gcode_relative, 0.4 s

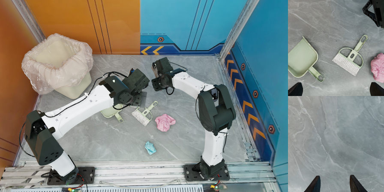R 449 -108 79, 47 17 -87, 37 -93 2, 42. L 291 33 193, 46 -10 -88, -20 -98 1, 92. Camera -110 1 851, 53 -3 -85, -3 -100 2

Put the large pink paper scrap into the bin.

T1 G91 G1 X2.6 Y-3.6 Z0.1 A-0.1 B0.0 C0.0 S42.3
T2 G91 G1 X-23.5 Y-35.4 Z-26.0 A-0.3 B1.4 C-1.5 S92.2
